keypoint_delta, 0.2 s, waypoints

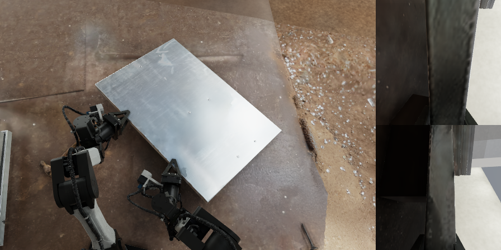R -52 1002 292, 8 12 99, 9 -99 12, 27. L -234 1002 484, 62 26 74, 17 -97 19, 29. Camera 1081, 0 91 40, 100 0 0

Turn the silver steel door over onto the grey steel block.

R502478502502488503499496499 L503480501499495501503487505
